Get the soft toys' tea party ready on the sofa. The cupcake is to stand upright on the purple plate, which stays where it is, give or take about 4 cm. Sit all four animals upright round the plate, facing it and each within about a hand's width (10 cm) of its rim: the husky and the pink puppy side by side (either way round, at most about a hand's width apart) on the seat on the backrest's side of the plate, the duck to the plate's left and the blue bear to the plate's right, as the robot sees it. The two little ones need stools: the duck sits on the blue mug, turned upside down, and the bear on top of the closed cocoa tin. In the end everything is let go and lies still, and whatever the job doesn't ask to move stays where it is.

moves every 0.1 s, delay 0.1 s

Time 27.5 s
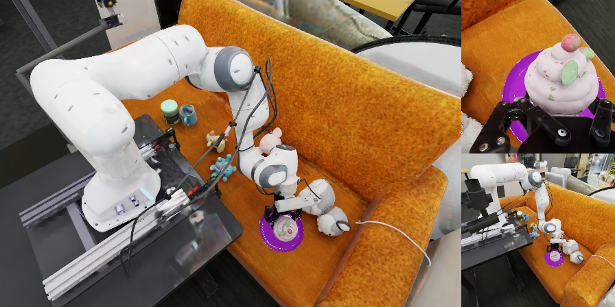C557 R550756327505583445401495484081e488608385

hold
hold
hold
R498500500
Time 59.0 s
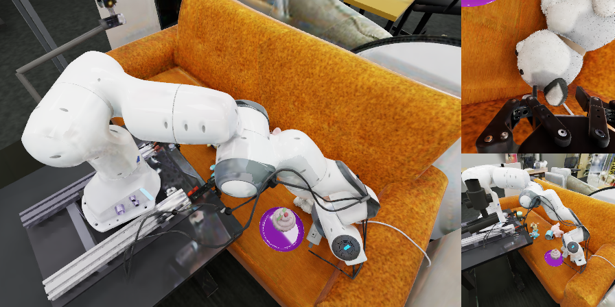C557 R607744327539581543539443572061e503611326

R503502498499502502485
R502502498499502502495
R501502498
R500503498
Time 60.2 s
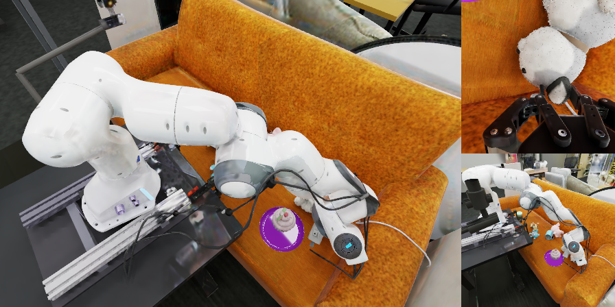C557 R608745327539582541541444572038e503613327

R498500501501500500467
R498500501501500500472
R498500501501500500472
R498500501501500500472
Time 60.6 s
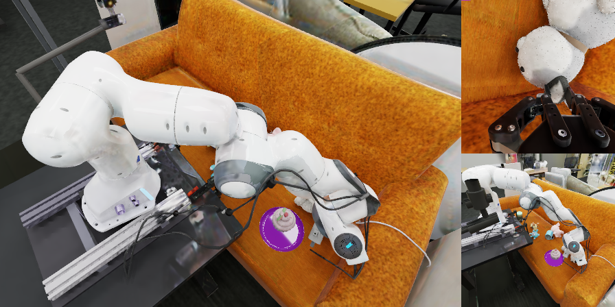C557 R608745327539582541541444572028e503612326

R498500501
R498500501
R498500501
R498500501
R498494501
R498489501
R499475501
R500462501
R501464501
R502469501
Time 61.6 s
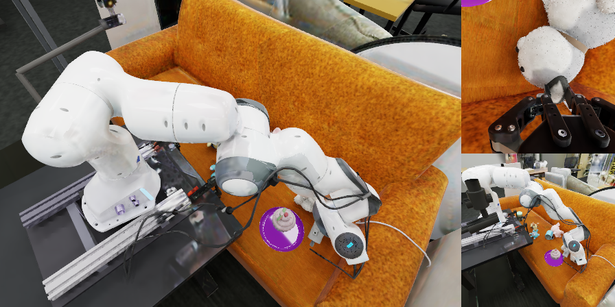C557 R607742327538582542542444572028e504609326

R501479501
R500487501
R500490500
R502491500
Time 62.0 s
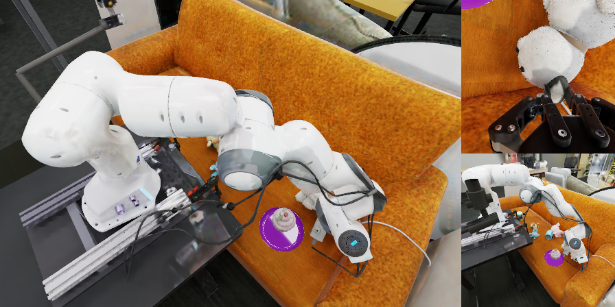C557 R607738327538582542542444572028e505603326

R503492499
R503495499
R502498499
hold
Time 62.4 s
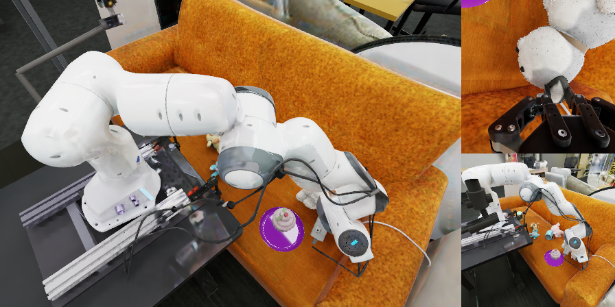C557 R607735327539582542541443572028e506601326

R501502500
R501502500
R501493500499499502490
R500484501498498505490
R498469503496495513490
R494456506493493522490
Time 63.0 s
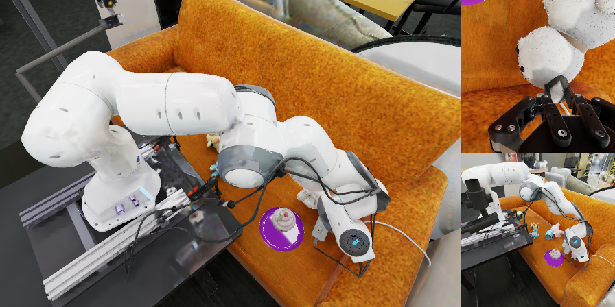C557 R608733327538582542541444572028e506599327

R490450511488492530490
R486449514484493534490
R483455515477495534490
R482462513473497532490
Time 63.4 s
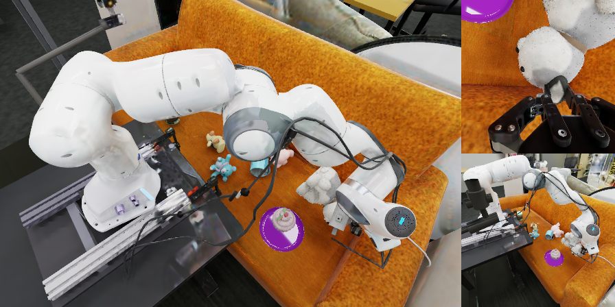C557 R607719330514592536545461581028e507590335

R483470511467498528490
R485474510464499525490
R487478509460499519490
R490482508457499514490
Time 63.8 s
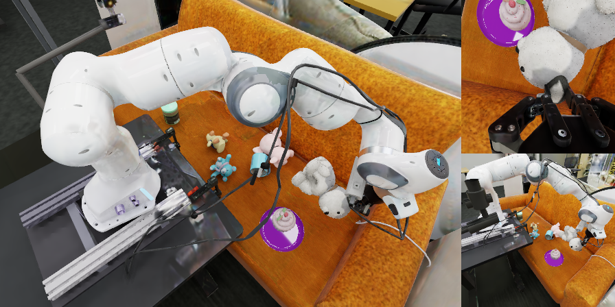C557 R602707335487599511547496588028e506588348

R492486507454499508490
R493487507453498503490
R494488507453497497490
R495487508454495492490
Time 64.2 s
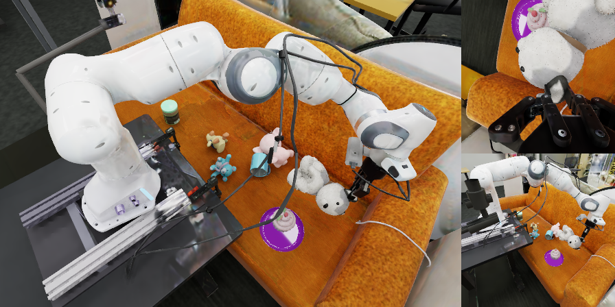C557 R599702339479594473544534583027e503592361

R495486507455494486490e472512558
R496485507457492482490e467510559
R498486507461490477490
R499486506464488473490
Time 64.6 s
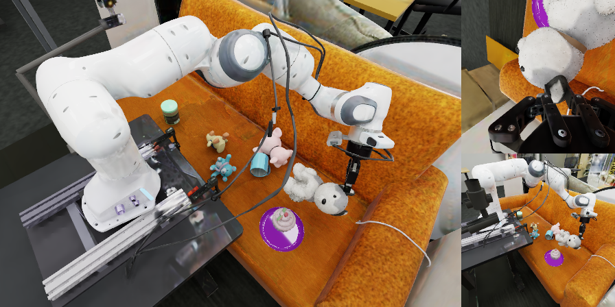C557 R596701344490578438544559568027e495595377

R501486506467485470490
R502487507469483468490e447524553
R503489508473480466490e445529546
R504492510477478465490
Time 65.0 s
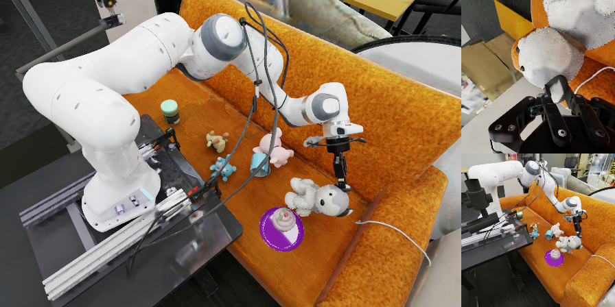C557 R594701346517556419552565556027e482600393

R506496511481475465490
R508498513484473464490
R510505514487471465490e465540510
R512513516490470467490
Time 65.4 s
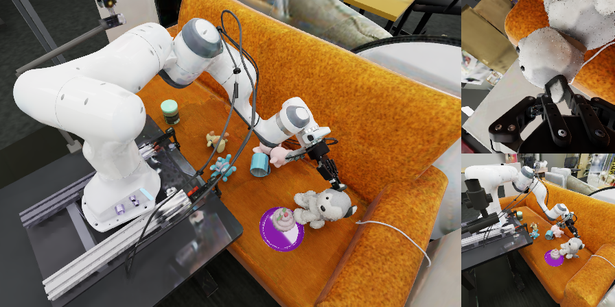C557 R592704347547532418559557557027e468611402

R513516515495476476490
R514519515499482483490
R516511516501488489490e514504490
R518502517501493492475
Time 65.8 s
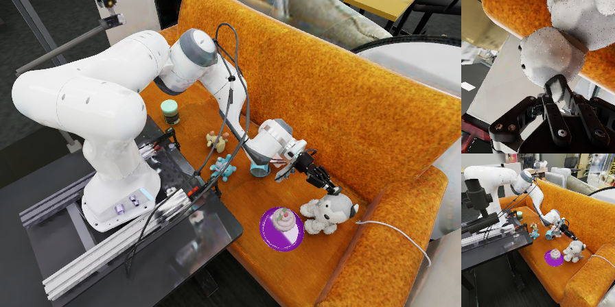C557 R590712347568515429557550565017e465617402

R519494517500495493483
R516493517500496494493
R514493516500497495500
R512494515500497495500
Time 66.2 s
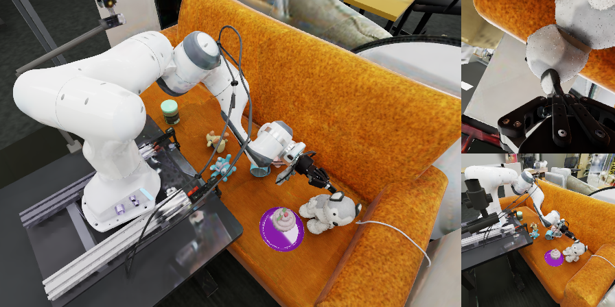C557 R592712347570514430557548566000e467617401

R510495513500497496500
R507498508
R503499503
hold
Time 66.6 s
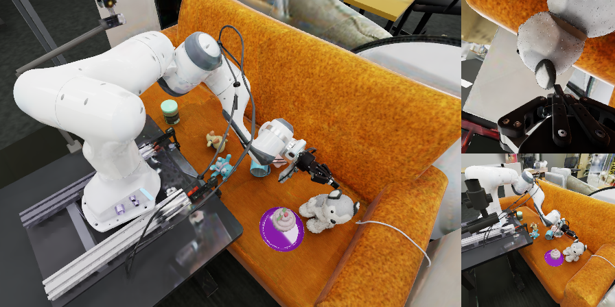C557 R595711351572511432557546568000e467617400

R499501499
R498501499
hold
hold
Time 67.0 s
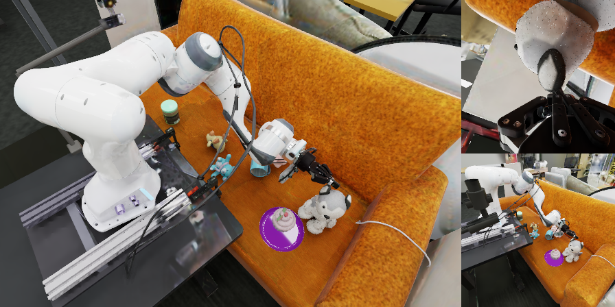C557 R595711351572511432557546568000e468617400

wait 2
R493495505
R487490511
R477488515502502512500e500454515
R469486517504504523500e509427514
R461489513509502533540
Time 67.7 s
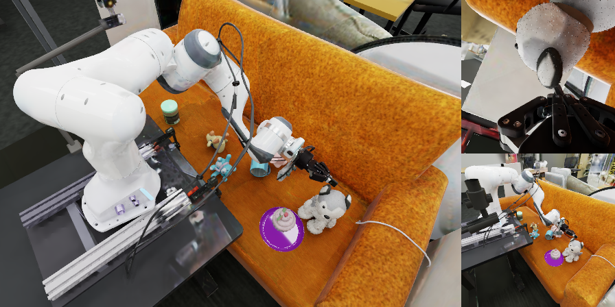C557 R593710354572514432555547568000e467613402

R457494509514498540540
R457497502515493535540
R456500497514490528540
R463501495509493518540
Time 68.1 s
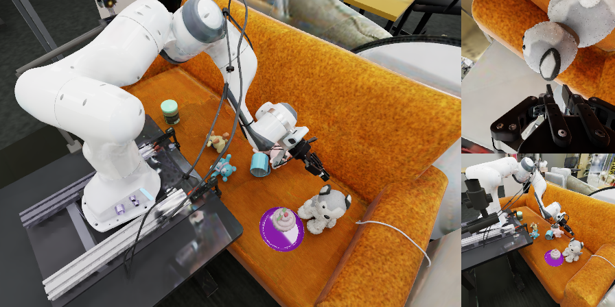C557 R585709359567542439536554576026e470593404

R473500494505497510533
R483499497502499504523
R490498500501499502514
R494497501
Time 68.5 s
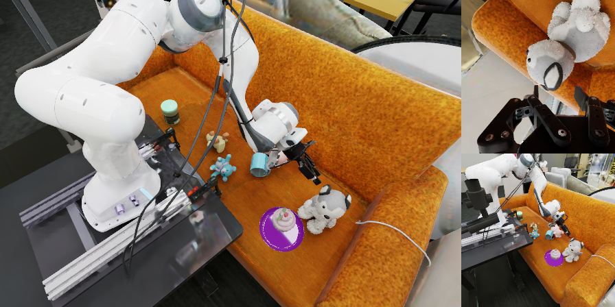C557 R579710357564552443527553580062e470587404

R496497500
R497496499
R499497498
R499498499
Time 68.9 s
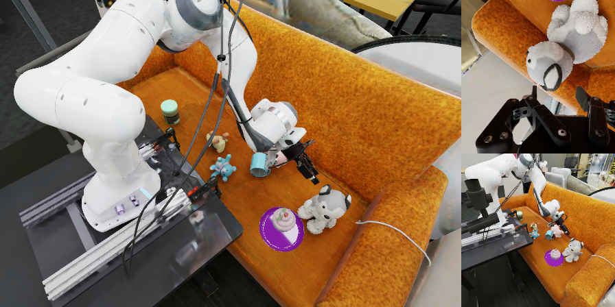C557 R577709358564553444526553581064e469587405

hold
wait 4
R507506496
R514511491
R521517486500501499500
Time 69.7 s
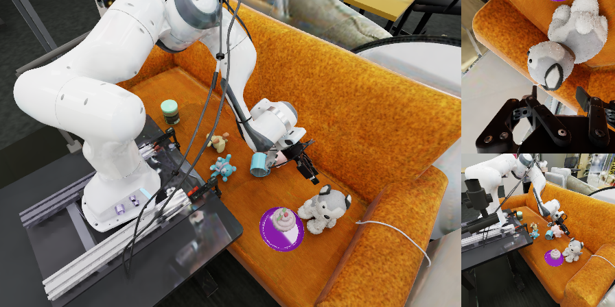C557 R577709357564553444526553581064e469587405

R528523482
R530527481
R529528482
R522525489
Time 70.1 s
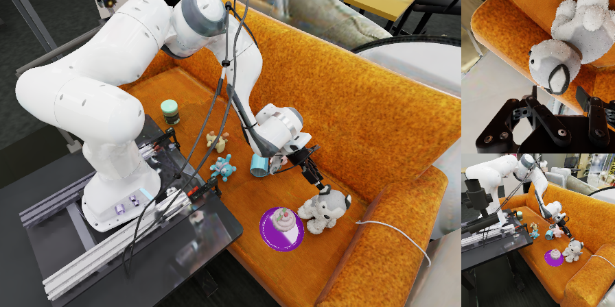C557 R582711352563553443528553580064e473590403

R518522493
R515519496e516514486
R512517498e515510487
R511515498
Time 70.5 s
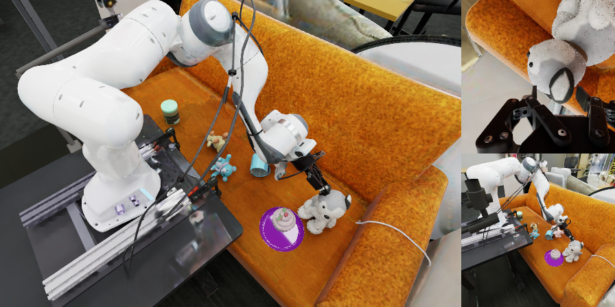C557 R586715349563553443528553580064e476594400

R509512498500499500482
R508510499500499500482
R506510500500499499484
R505510500500499499494
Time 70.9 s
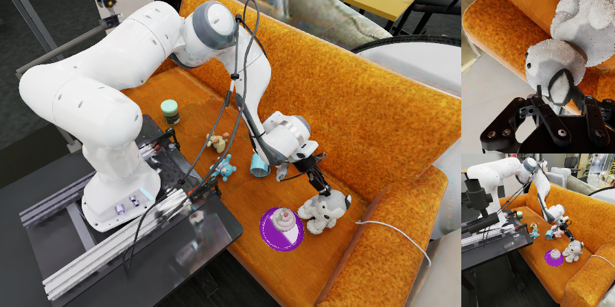C557 R587716349563554444528552581048e478594398

R504510500
R504510500
R504509499
R504506499
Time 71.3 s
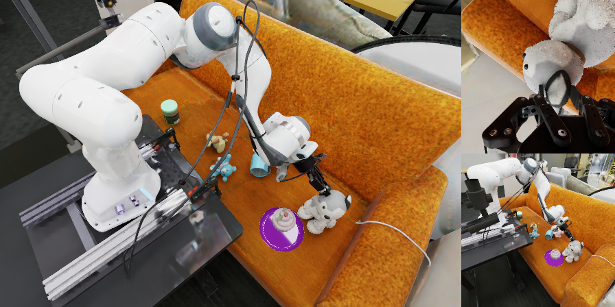C557 R588717349564554445527552581045e478595398

R503503499
hold
hold
R499500500500500501460
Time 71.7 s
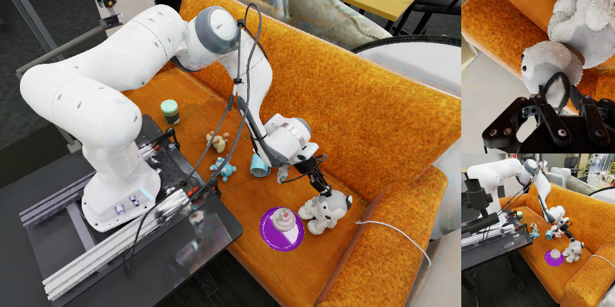C557 R589718349564553445527552581045e479596397

R498500500500500501460
R498501500500500501460
R497502500500500501467
R497502501500500501469
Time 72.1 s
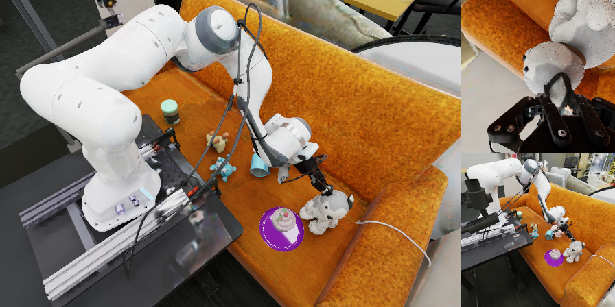C557 R589718348565552444528552581030e479596397

R497502501500500501469
R497502501500500501469
R497502501
R497502501
R497502501
R497502501
R498500502
R500498502
R504493505
R507488507e508483494
R507488506e508484494
R506488505
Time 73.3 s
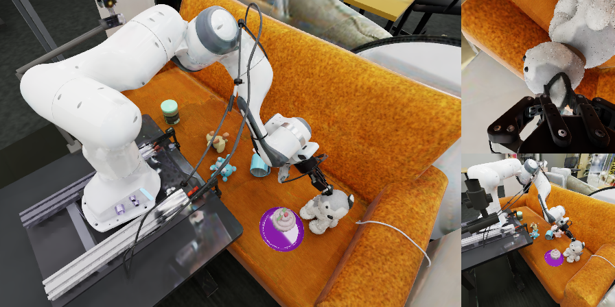C557 R590718349565552444528552581030e480596396

R505488503
R503489501
R503489500
R502489500
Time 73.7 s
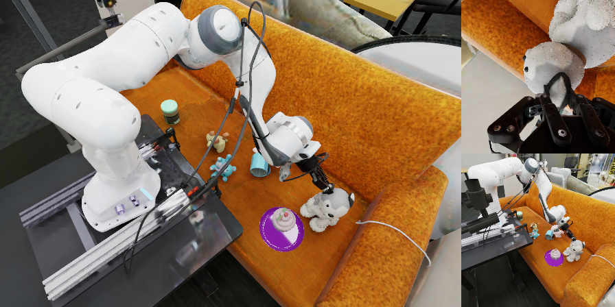C557 R591717350564553445527551582030e481594395

R501491499
R499494498
R497498497
R496500497
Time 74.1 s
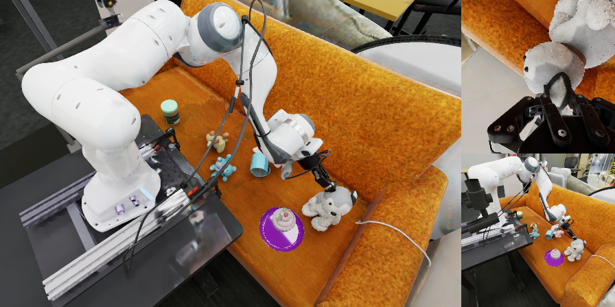C557 R592715351564553445527552581030e482592395

R497501498
hold
hold
hold
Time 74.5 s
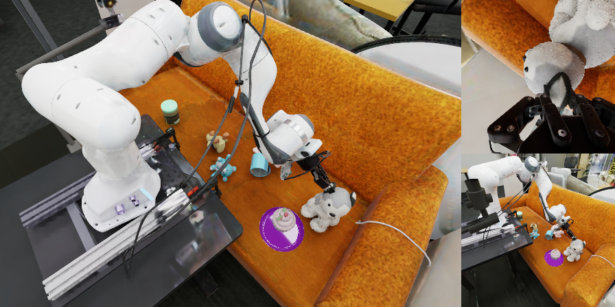C557 R591715350564553444527553581030e482592395

hold
R503499503500504500490
R504500504500507500490
R505501505500507500490
R507503506500510500490
R509504505500513500490
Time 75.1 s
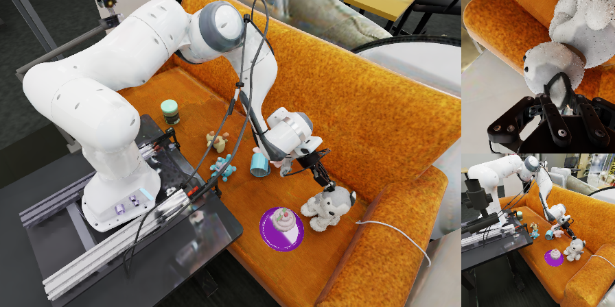C557 R591714351561551440531554578030e483590394

R509506505500514500490
R510507506500516500490
R510507506500516500490
R510508505500515500490
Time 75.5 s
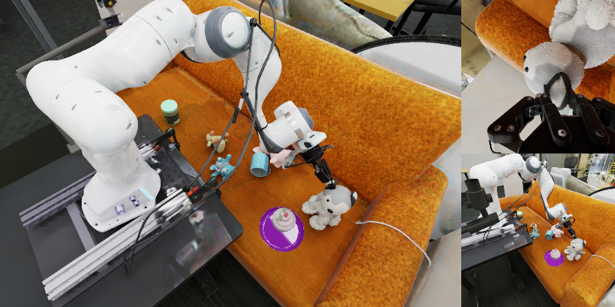C557 R593713353551550430544555571030e486590390

R510510506500516500490
R510512505500517500490
R510515505500515500490
R510519505500515499490
